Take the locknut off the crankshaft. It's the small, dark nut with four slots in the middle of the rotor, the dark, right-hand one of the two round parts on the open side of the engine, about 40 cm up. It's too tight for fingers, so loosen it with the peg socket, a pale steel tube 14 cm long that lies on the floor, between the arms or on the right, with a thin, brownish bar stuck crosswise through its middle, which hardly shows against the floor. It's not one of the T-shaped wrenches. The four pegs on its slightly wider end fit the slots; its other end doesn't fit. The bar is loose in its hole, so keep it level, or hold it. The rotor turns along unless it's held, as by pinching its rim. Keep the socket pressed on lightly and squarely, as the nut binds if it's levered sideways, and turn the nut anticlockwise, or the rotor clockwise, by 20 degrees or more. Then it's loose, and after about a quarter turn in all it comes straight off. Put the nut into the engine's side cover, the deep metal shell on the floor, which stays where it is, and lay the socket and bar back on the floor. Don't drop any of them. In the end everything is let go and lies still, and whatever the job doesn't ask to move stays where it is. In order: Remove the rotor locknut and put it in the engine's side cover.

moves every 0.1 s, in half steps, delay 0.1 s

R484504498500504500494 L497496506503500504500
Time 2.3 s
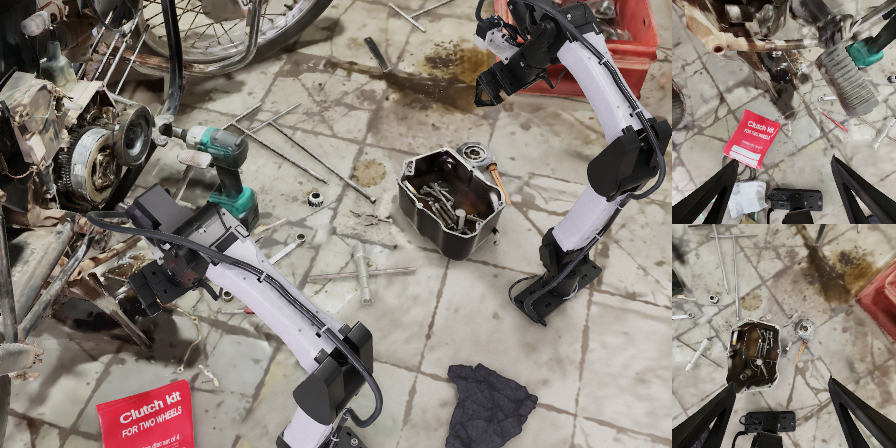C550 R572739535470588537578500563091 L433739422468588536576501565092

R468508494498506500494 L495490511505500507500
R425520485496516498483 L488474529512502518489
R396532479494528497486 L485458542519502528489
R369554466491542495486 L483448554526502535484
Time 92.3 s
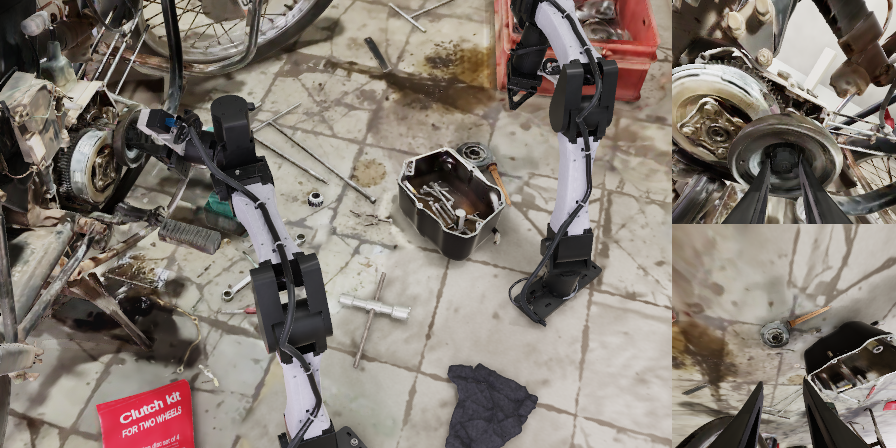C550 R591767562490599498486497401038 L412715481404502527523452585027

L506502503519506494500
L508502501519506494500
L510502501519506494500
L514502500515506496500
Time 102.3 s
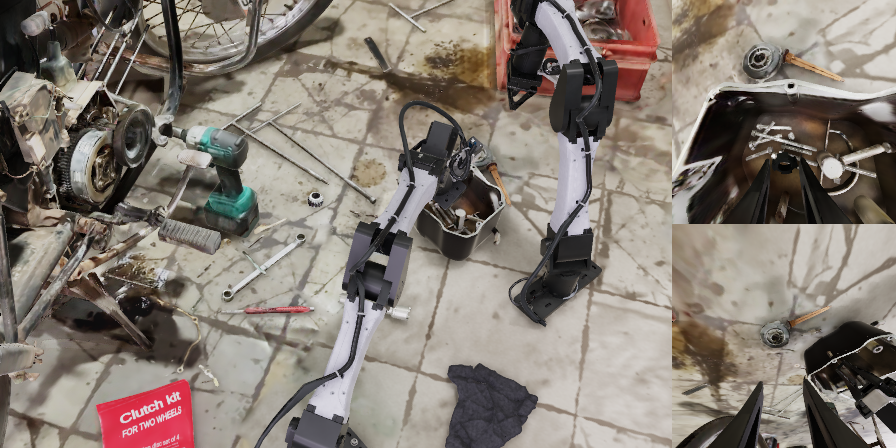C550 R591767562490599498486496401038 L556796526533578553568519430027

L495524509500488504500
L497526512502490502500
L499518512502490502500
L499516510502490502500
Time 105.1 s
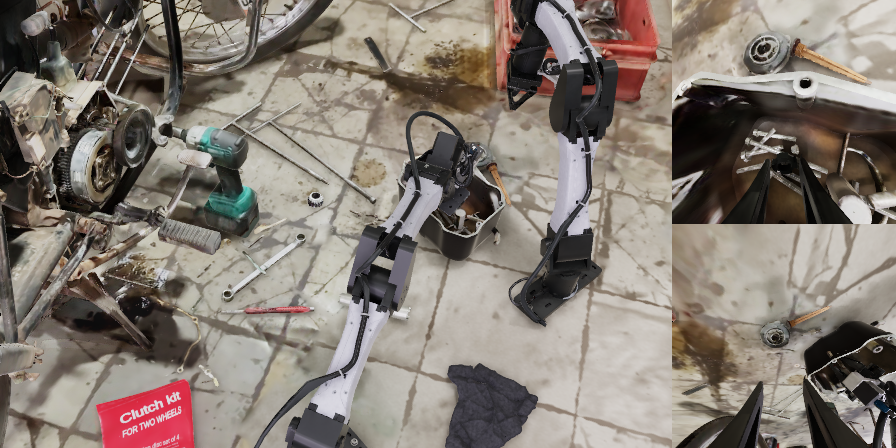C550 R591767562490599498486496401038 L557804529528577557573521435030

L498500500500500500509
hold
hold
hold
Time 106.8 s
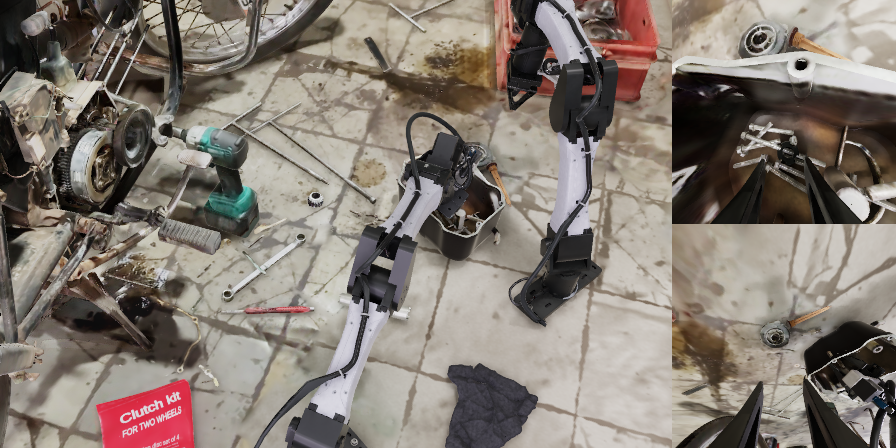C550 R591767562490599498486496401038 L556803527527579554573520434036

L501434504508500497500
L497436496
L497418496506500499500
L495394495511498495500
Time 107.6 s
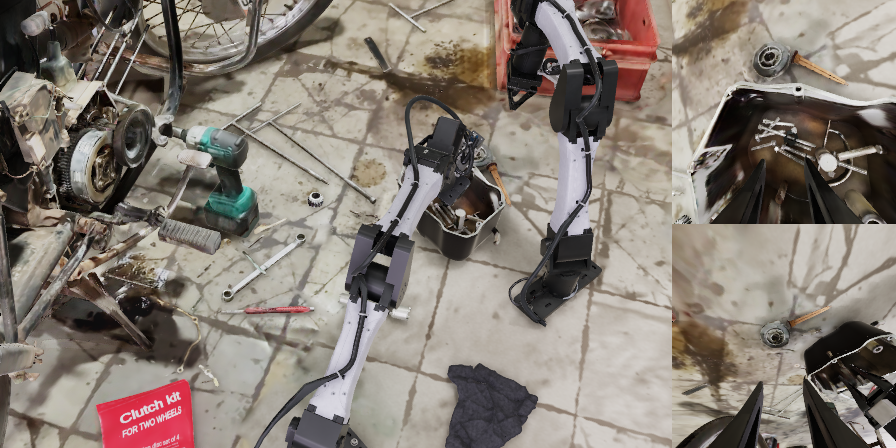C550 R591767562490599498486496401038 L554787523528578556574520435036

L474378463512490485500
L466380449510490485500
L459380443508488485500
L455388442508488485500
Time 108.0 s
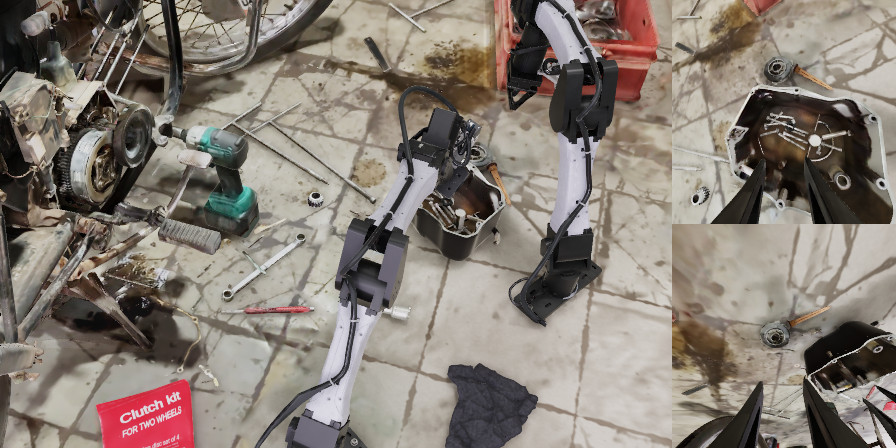C550 R591767562490599498486496401038 L550773514529575559577518439036

L454392446508488485500
L463416459505490489500
L471436470503494490500
L482464482501496492500
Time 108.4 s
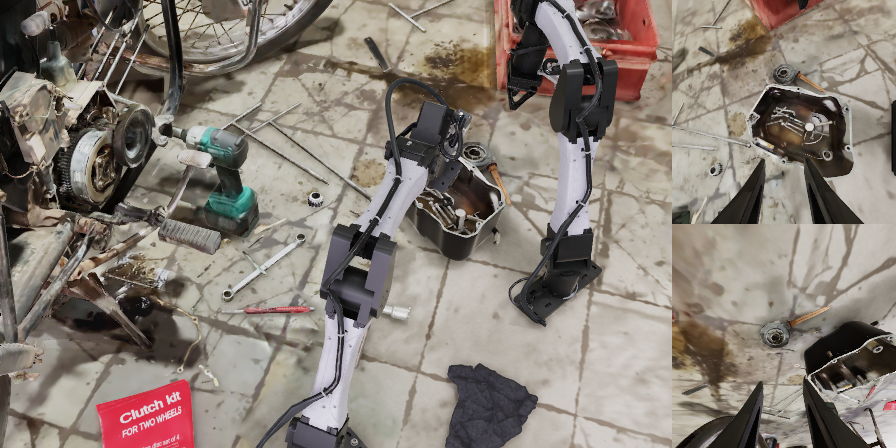C550 R591767562490599498486496401038 L546762509530572563580516443036

L486480486
L491482491
L493474493
L493470495
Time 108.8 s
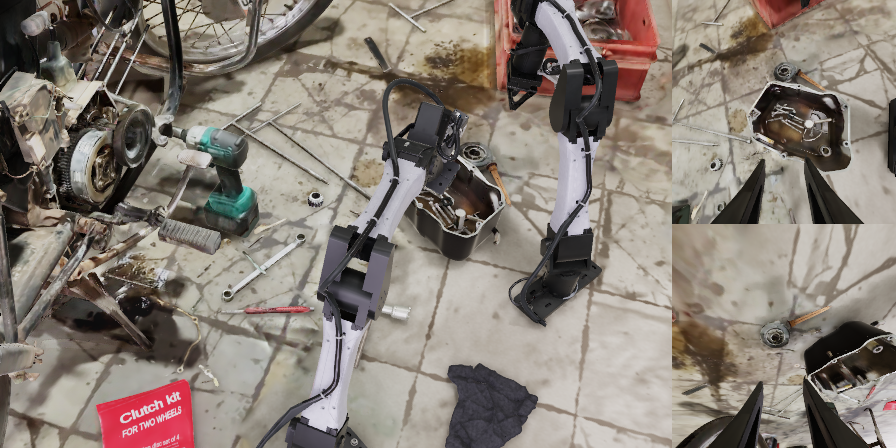C550 R591767562490599498486496401038 L545763508530573562581515443036

L493470495
L493472495
L497480496
L500492496
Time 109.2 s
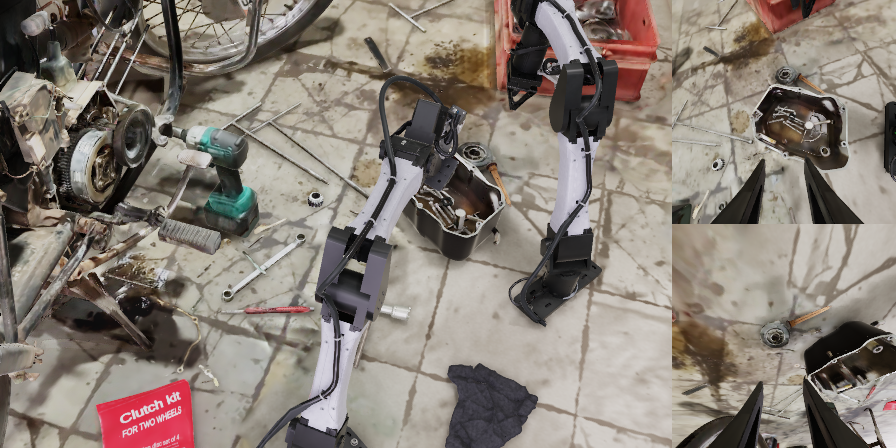C550 R591767562490599498486496401038 L544759507531571563582514444036

hold
hold
hold
hold
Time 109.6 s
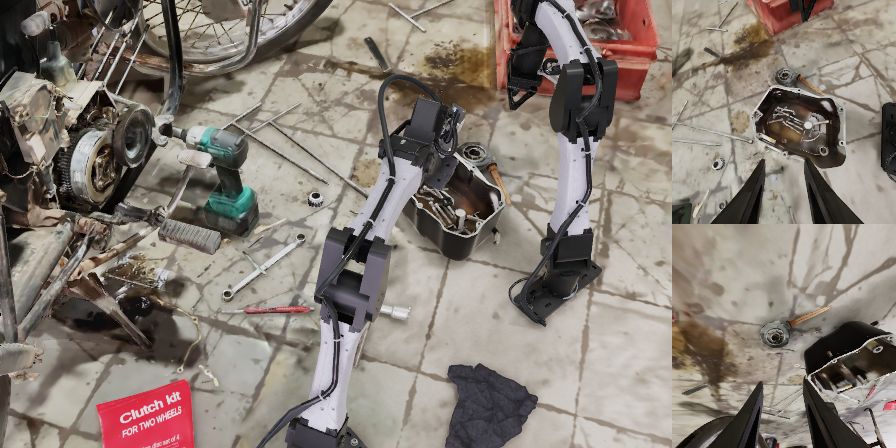C550 R591767562490599498486496401038 L544759507531571563582514444036

hold
hold
hold
hold
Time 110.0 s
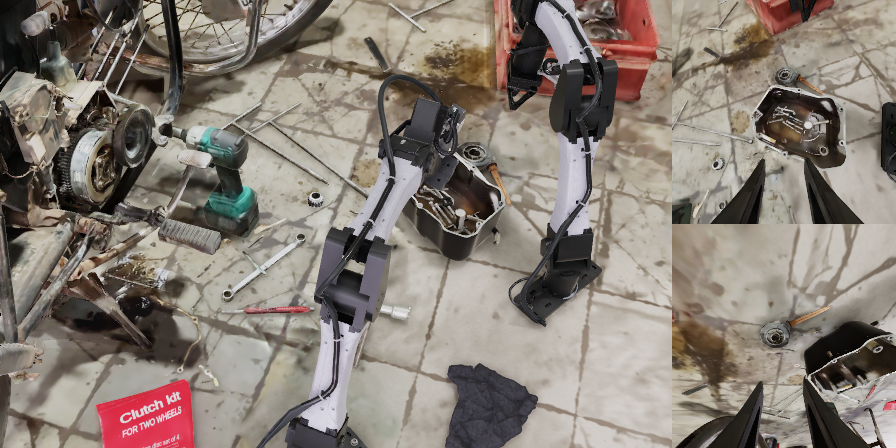C550 R591767562490599498486496401038 L544759507531571563582514444036

hold
hold
hold
hold
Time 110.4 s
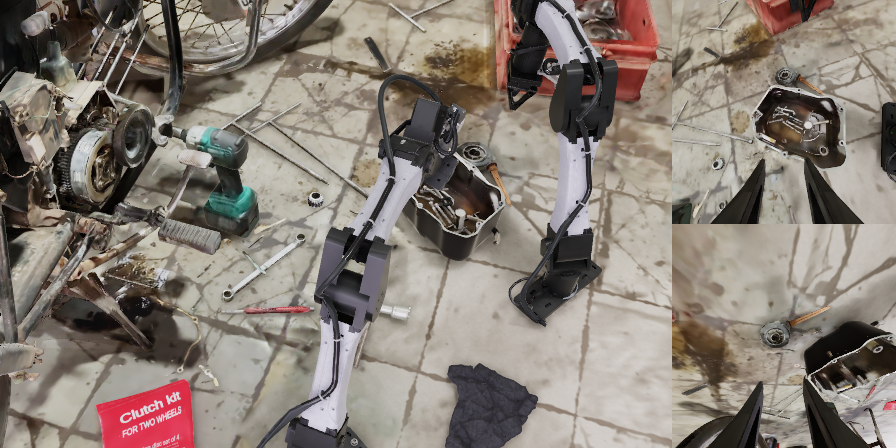C550 R591767562490599498486496401038 L544759507531571563582514444036

hold
hold
hold
hold
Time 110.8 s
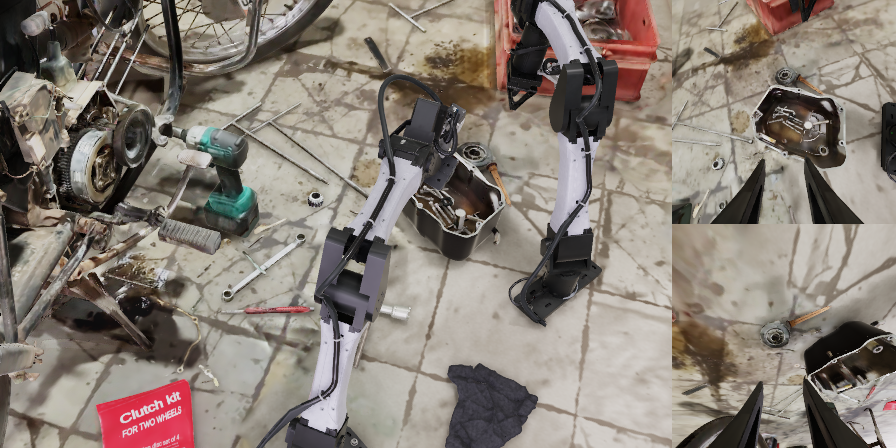C550 R591767562490599498486496401038 L544759507531571563582514444036

done
